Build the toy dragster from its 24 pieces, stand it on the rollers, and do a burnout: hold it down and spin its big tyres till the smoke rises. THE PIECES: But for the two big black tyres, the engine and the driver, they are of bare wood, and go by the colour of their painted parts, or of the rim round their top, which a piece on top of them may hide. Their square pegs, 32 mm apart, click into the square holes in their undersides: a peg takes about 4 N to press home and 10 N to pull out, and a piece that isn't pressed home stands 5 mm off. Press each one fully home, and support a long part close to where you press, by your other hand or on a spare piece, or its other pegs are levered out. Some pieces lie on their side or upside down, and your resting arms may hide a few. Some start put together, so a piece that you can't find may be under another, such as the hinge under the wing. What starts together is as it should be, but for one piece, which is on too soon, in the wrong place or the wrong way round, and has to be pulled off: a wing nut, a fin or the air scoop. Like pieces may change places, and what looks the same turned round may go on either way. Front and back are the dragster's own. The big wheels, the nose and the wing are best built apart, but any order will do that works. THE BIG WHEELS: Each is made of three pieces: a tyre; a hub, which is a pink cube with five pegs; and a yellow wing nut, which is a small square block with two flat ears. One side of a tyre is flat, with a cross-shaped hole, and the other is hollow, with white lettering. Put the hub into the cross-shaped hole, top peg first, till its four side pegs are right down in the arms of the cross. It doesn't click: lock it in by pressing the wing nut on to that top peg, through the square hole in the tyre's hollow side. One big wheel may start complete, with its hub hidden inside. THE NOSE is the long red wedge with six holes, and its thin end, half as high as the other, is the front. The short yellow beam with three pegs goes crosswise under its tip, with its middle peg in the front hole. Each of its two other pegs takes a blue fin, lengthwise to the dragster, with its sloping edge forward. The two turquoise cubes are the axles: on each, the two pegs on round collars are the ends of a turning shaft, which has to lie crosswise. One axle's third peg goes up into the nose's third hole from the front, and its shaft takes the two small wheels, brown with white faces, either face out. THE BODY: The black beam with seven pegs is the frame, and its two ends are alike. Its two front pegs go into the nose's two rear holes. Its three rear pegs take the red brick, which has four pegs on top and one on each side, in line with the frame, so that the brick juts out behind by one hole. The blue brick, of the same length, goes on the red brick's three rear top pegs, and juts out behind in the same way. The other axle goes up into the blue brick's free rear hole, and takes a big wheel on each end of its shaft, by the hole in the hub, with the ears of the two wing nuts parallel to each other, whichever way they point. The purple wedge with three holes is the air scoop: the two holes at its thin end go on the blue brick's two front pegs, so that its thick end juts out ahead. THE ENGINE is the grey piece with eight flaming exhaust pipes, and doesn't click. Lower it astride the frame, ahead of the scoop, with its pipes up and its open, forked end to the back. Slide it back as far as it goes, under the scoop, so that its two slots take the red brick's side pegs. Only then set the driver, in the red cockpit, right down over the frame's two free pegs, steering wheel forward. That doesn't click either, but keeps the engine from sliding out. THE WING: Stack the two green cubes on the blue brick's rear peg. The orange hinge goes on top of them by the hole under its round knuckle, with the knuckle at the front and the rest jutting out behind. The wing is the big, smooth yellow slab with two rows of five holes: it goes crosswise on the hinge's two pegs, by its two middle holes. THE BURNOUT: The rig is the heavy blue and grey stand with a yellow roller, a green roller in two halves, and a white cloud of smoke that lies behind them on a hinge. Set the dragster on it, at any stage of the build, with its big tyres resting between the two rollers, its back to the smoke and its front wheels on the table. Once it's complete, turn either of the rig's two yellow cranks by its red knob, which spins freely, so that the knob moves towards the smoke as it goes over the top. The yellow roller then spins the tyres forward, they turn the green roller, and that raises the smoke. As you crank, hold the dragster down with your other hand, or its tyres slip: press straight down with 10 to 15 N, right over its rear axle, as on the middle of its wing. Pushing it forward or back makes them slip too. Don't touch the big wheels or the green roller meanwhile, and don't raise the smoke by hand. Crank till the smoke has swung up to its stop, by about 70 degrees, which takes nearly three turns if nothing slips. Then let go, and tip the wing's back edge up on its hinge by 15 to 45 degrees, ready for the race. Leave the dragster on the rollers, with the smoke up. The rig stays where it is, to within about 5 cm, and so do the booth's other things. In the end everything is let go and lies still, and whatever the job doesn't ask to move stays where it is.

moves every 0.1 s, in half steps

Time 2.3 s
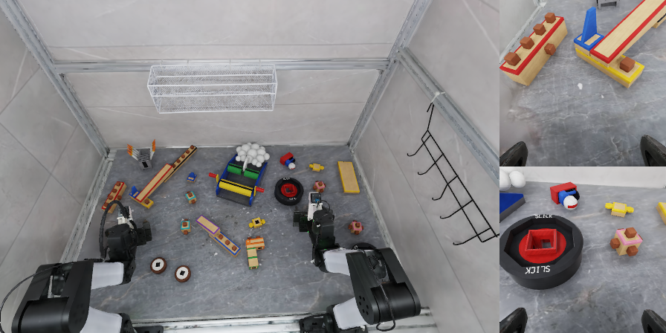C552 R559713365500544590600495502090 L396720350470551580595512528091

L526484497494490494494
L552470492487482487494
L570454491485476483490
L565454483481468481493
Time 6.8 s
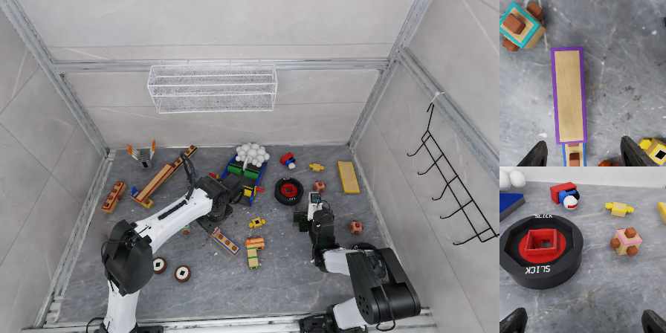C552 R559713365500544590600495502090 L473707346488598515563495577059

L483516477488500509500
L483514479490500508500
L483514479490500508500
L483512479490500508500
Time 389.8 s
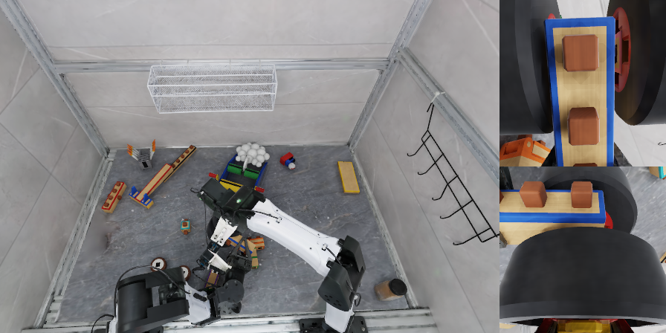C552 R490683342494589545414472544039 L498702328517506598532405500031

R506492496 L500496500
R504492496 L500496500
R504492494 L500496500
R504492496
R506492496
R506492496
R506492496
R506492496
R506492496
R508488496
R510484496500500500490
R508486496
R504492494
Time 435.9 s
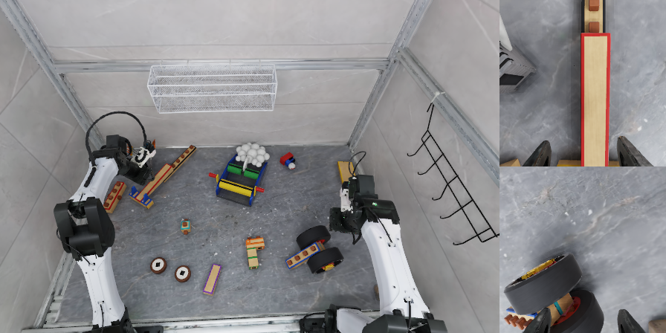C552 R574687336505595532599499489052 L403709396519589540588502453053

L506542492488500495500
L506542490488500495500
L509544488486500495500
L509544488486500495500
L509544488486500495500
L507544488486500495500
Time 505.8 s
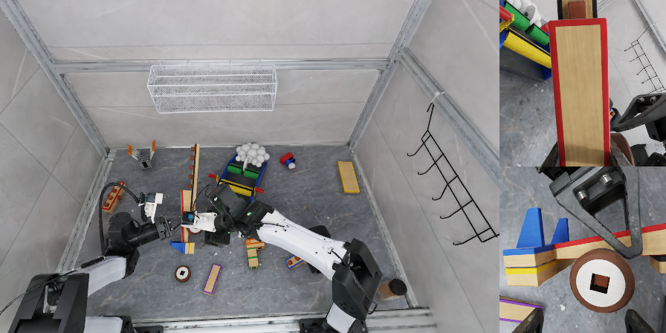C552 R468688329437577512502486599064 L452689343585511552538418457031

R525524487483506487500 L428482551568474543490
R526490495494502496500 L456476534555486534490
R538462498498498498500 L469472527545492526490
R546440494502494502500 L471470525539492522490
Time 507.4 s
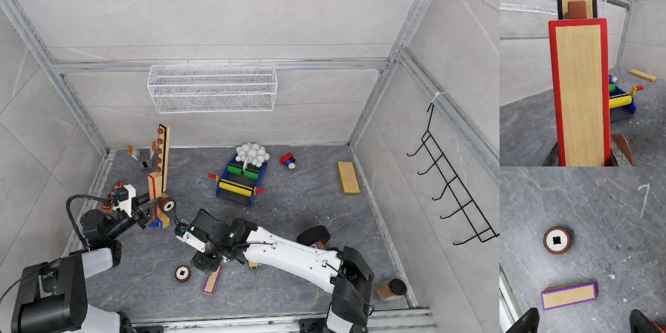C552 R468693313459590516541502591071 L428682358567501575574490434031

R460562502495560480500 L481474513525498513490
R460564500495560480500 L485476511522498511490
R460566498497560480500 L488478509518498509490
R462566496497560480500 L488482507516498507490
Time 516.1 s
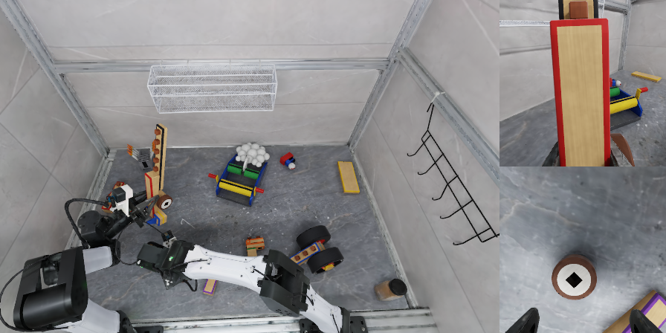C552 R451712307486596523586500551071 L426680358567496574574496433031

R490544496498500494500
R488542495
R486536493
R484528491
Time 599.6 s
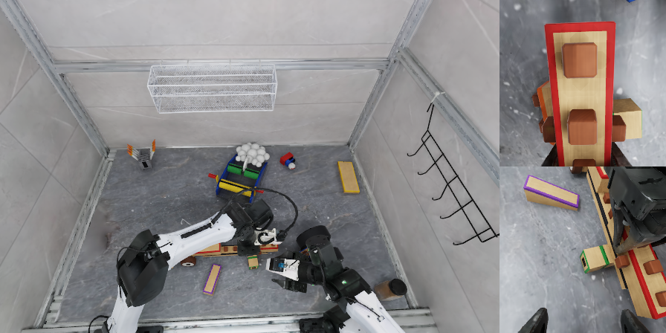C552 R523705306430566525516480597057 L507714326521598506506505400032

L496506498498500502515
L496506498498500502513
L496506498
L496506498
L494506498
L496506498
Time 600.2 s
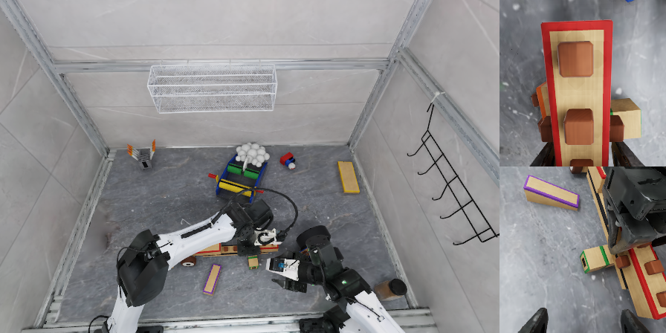C552 R523705306430566525516480597057 L507714326521598505506504400044

L496504498
L498502500
L496502500
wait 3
L498502500
hold
hold
L498502500
hold
L498502500
L494478500
L486434497502500500500
L484410497
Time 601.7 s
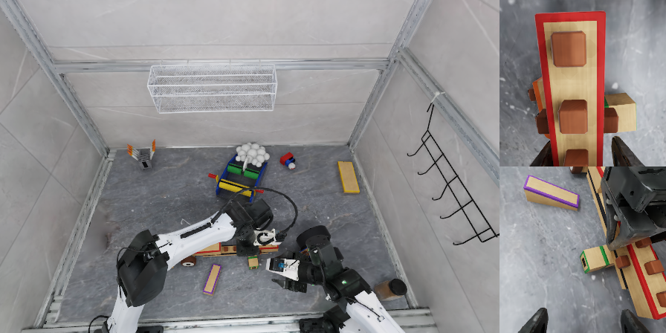C552 R523705306430566525516480597057 L506712325519598504506503400044

L490420500
L492446500
L492478498
L492496498
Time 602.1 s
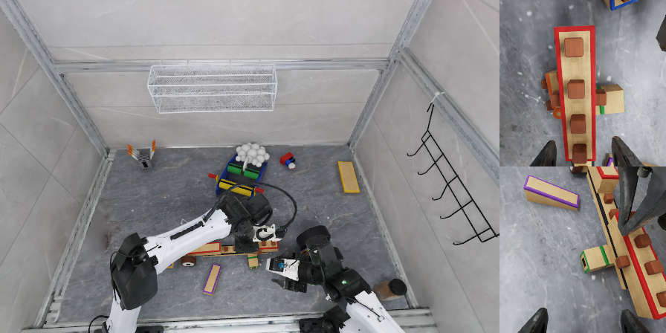C552 R523705306430566525516480597057 L505704325520598505505504400044

L496494502
L500494504
L500494502
L502494504
L502494504
L500494504
L500494504
L502494504
L502494504
L502494504
R523504479496502498500 L494486494501490488500
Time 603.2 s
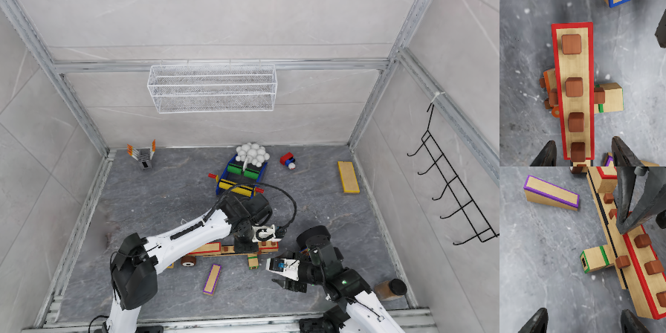C552 R523705306430567525516481597057 L505704325520598505505504400045

R544508460494504496500 L487480483501480476500
R552508450492504498500 L483472471504476464500
R547514444490498498500 L491460474508474452500
R534518445486494497500 L505460480513476445500
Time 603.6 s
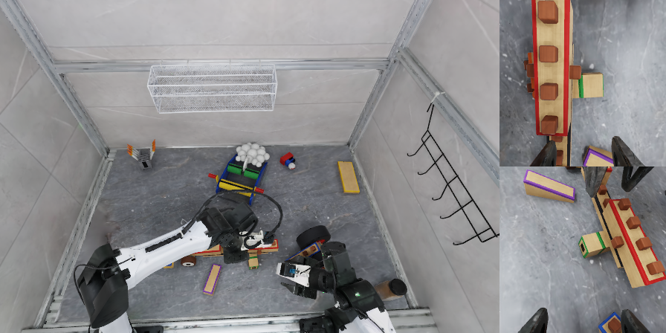C552 R530703303431565531522478595057 L498702317531595507514503401045

R526512449490492498500 L513470481513476443500
R514506459494490500500 L515478483513476443500
R503502470494490500500 L517482485513478441500
R505508486493490488500 L519482487515476439500
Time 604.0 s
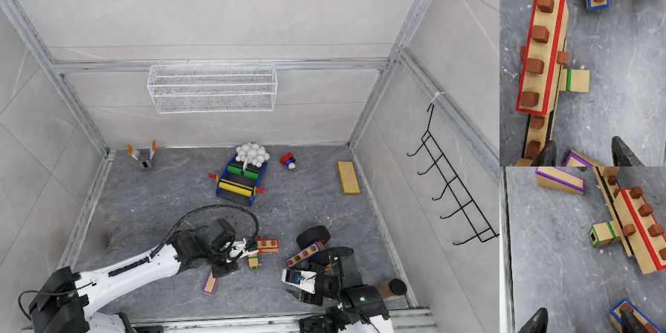C552 R533704299431567529520480596057 L494703311549586515526502403045

R512514501493492474500 L519480489515476439500
R519514513492492460500 L520480495519476441500
R525516519494492450500 L518478505521474443500
R529514523497492444500 L518476511520474449500
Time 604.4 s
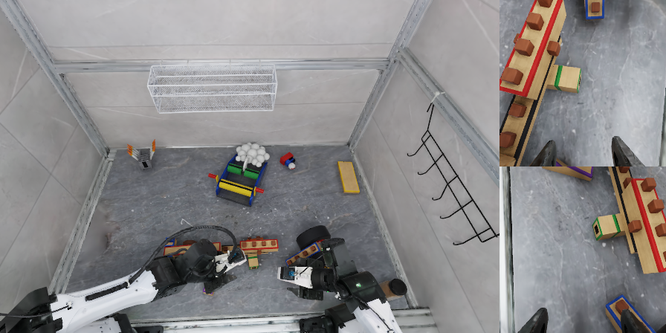C552 R533703301441578522510480598057 L491707305564573524535501406045

R533514526497492442500 L517474517518476453500
R535514528497492440500 L521470519518480459500
R539514528497492438500 L519470517516482463500
R539514526499492438500 L517468515514484467500
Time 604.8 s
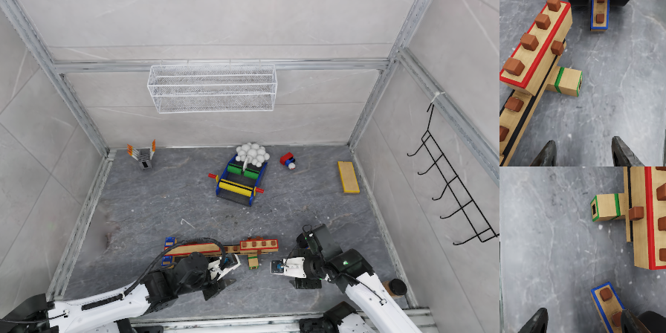C552 R535703306461591517498481598057 L491709304570564532542500409045

R541512524499490438500 L515468515513486469500
R543510522499490438500 L515468515511488472500
R543506522499490438500 L513470515511490476500
R543504522499490438500 L518468509513498479500
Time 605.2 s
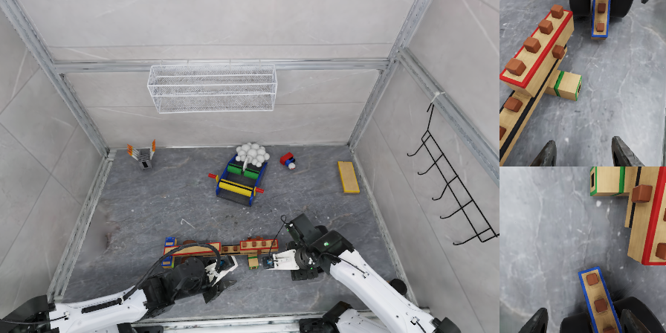C552 R536703310482597515488483598057 L491709303573559534544498410045

R545504520497490436500 L522468503513506483500
R547502520497490436500 L522470503513506485500
R547500518497490436500 L520472505511504486500
R543502516495490440500 L516474505511504488500
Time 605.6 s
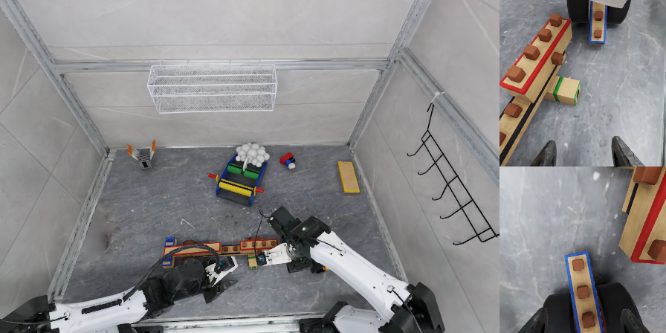C552 R537703316508599515477488597057 L492707303575556535542499409045

R537504516495490442500 L514476505509502488500
R534508510494492450500 L514478505509502488500
R530508505494492458500 L514478507509502488500
R534510502494494464500 L514478507509502488500
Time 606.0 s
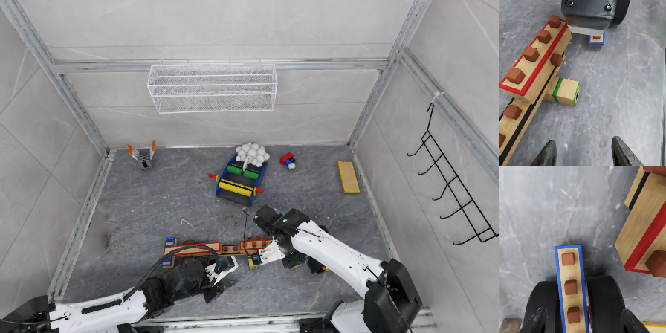C552 R537704320524596514471493595057 L492707303576555535542499409045

R534510500496494466500 L514478507508502490500
R536514496495494472500 L512480507508500490500
R536514494495496476500 L512480507506500490500
R536516494495498480500 L512480507506500490500
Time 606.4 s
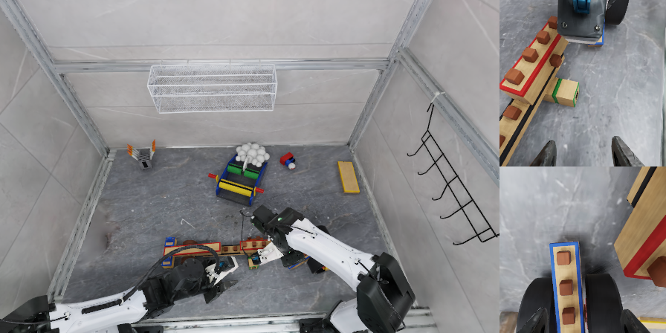C552 R538706321529595515470495595057 L492707303576555534542499409045

R536518492495496480500 L512480507506500490500
R537522488493496480500 L512480507506500490500
R541528486493496480500 L512480507506500490500
R541524486491496480500 L512480507506500490500
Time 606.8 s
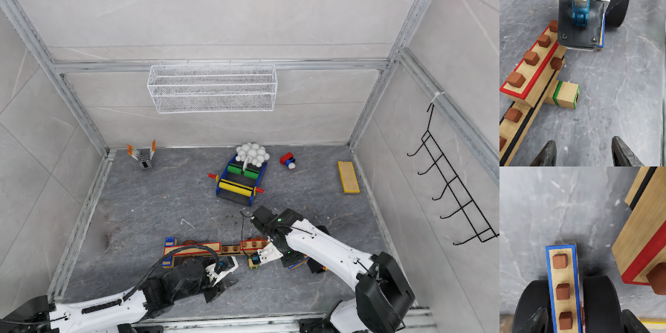C552 R538707321529594516469494595057 L493706303577554535542500409045

R539520486491496480500 L510484504506500492500
R537514486493496480500 L506490504504500494500
R537514486493498480500 L504496502
R537514484493498480500
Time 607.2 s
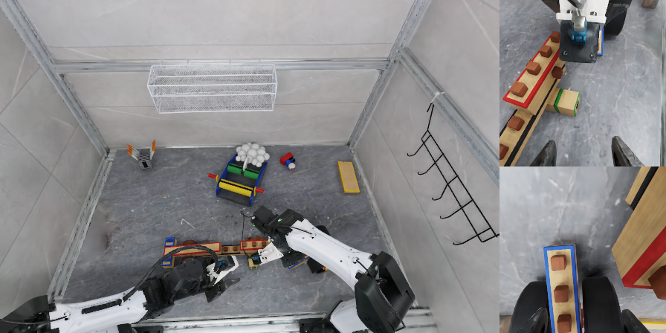C552 R538707322529594516469493595057 L494704303578551536541500409045

R537514484491498480500
R537514482491498480500
R537514482491498480500
R537512482491498480500
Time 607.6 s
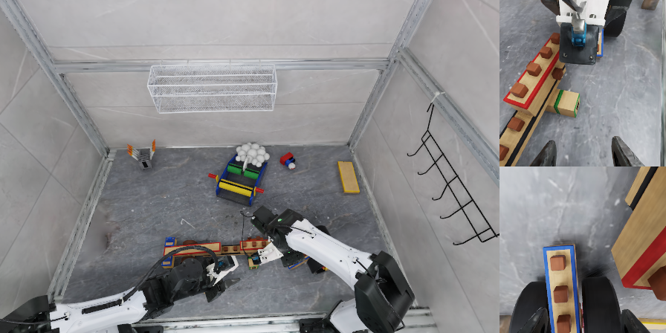C552 R538708322529594516469493595057 L494704303579550536541500409045

R537512482491498480500
R537512482491498480500
R537512482491498480500
R537512482491498480500
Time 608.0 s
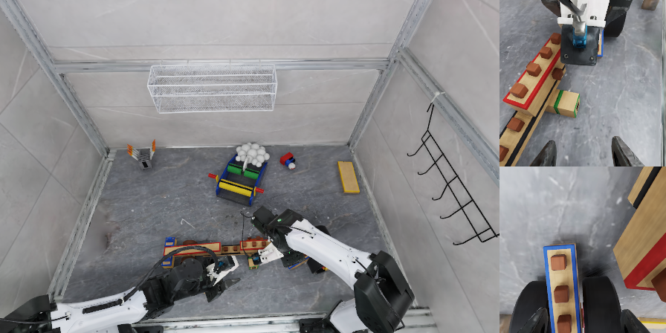C552 R539708321531594515469495595057 L494704303579550536541500409045

R535510484491498482500
R525506487495498488500
R514502493496498494500
R510500494
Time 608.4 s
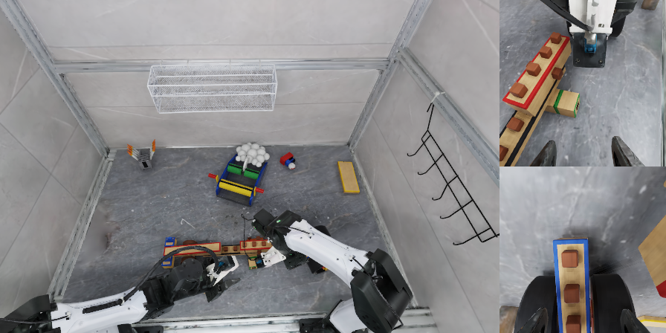C552 R542709320535593513468498595057 L494704303579550536541500409045

R508498496
R508500496
R506498494
R506500494
R506500494
R506500494
R506498496
R506498496
R506498496
R506498496
R504498496
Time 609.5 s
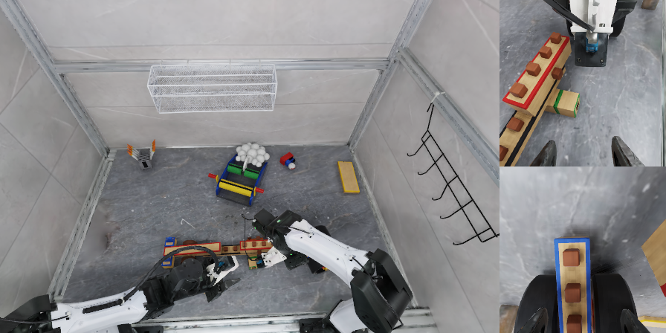C552 R542709320536592513468499595057 L494704303579550536541500409045

R504498496
R502498498
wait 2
R504504496
R508510494500498498500
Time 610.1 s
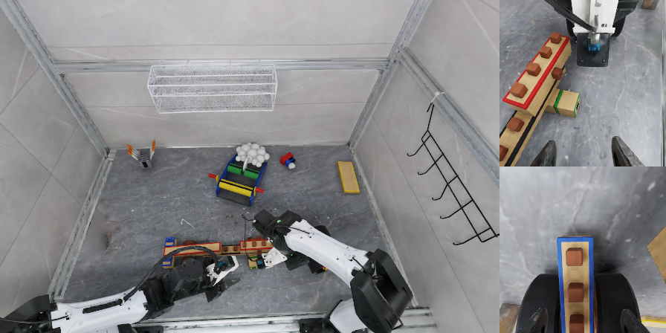C552 R543710319537592512468501595057 L494704303579550536541500409045

R508512494
R504510498
R500508502506498504500
R500508504506498504500
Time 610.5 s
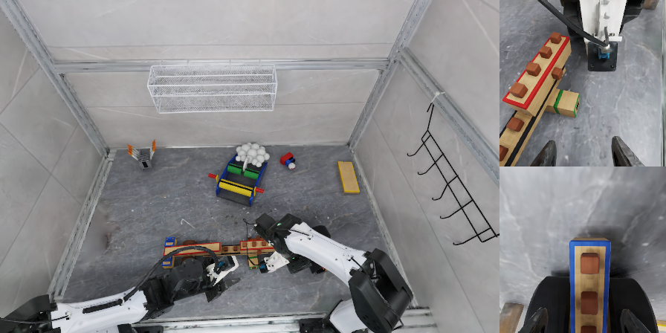C552 R545712317539591511467503594057 L494704303579550536541500409045

R500506504506498504500
R496502508506498506500
R494498508506498506500
R494496508506498506500
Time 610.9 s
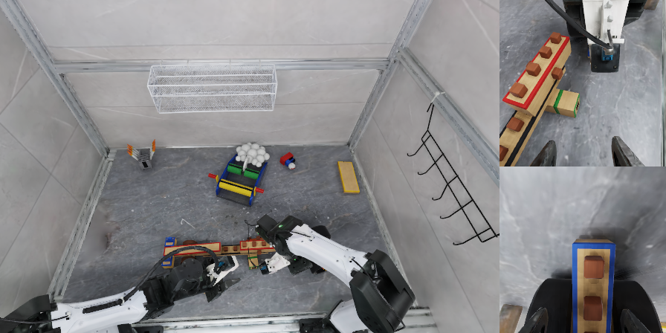C552 R546713317539591511466503594057 L494704303579550536541500409045

R494496508506500504500
R494498506506500504500
R494498506506500504500
R494498506506500504500
R494496506506500504500
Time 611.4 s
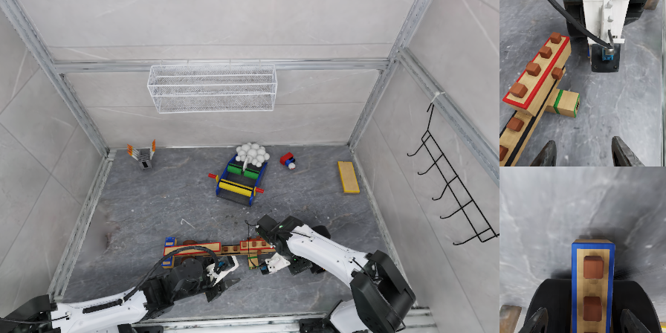C552 R546713317538592512466502594057 L494704303579550536541500409045

R494496506506500504500
R494496506504500504500
R494496506
R494496506504500504500
R494496506504500504500
R494496506
R494496506
R494498506
R496498504
R496500502
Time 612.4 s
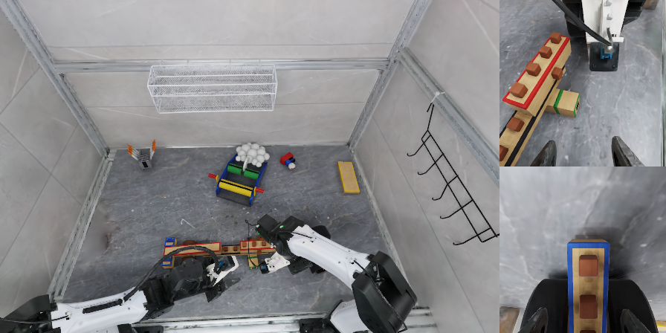C552 R545713318537592513466500594057 L494704303579550536541500409045

R496498502
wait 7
R502510504
R506518504
R506520504
R512526501
R512526499
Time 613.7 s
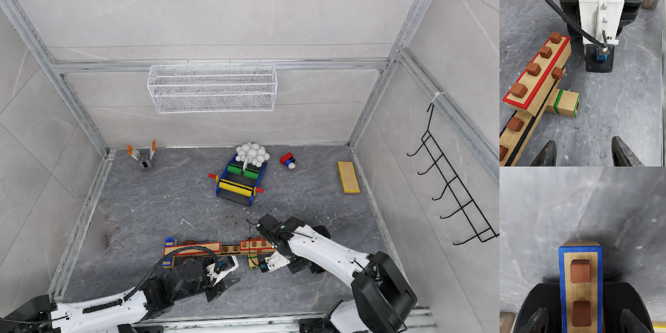C552 R545714319536592515466498594057 L494704303579550536541500409045

R512526499
R512526499
R512526499
R512526497
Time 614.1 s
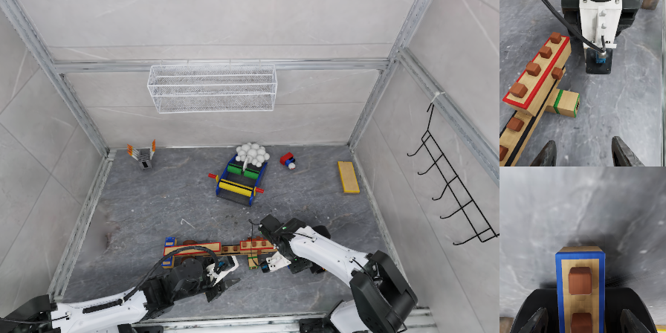C552 R546717319535592515466498594057 L494704303579550536541500409045

R512524499
R510520496
R510518496
R508516494
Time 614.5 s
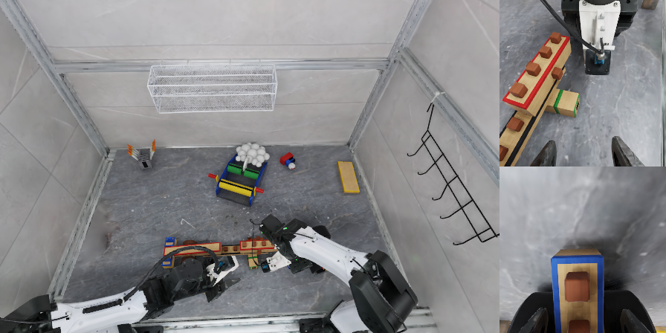C552 R546718320535592516466497594057 L494704303579550536541500409045

R508516492496500496500
R510516492496500494500
R510516492496500494500
R510514492496500494500
R510514492494500494500
R510514492494500494500
R510514492494500494500
R510514492496500494500
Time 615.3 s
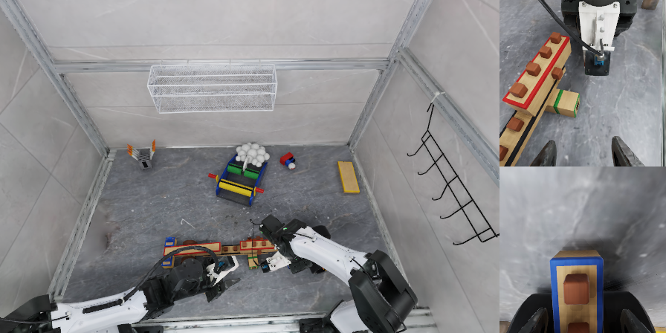C552 R546718320535592515466497594057 L494704303579550536541500409045

R510512492496500496500
R508510492
R508508494
R506508496
R506508496
R506508496
R506508496
R506508494
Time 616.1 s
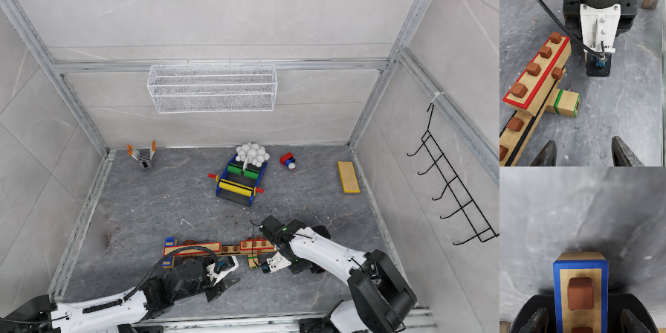C552 R547719320535592515466498594057 L494704303579550536541500409045

R506506496
R506506498
R504504498
R504504498
R504504498
R504504498
R504504498
R504504498
R504504498
R502502498
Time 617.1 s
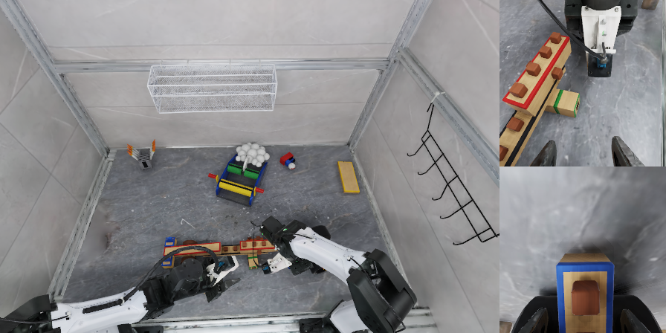C552 R547719319536592514466499594057 L494704303579550536541500409045

hold
hold
hold
R500500500500500498460
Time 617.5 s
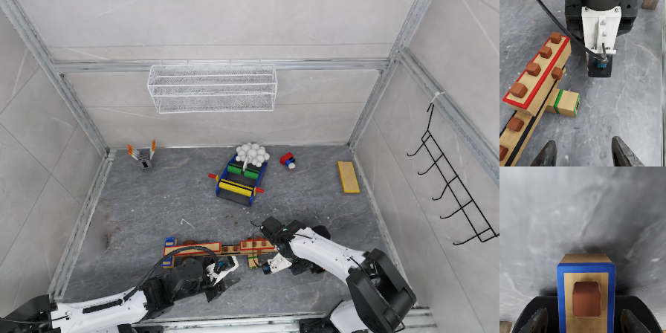C552 R548720319536592514466499594048 L494704303579550536541500409045

R500500500500500498460
R500500500500500498462
R500500498498500500470
R500500498498500500469
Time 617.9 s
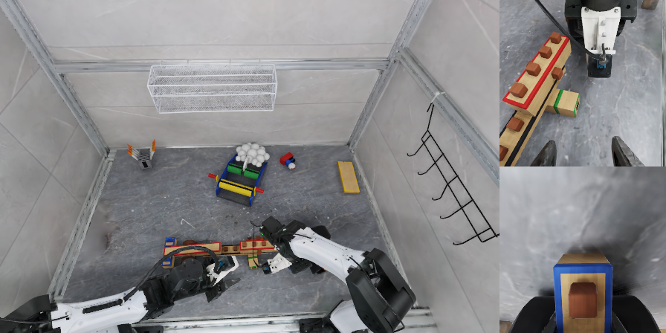C552 R548720319536592514466499594031 L494704303579550536541500409045

R500500498500500500469
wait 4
R514478497494496502490
R528454493488492505490
R524446491485492515490
R512440493485492525490
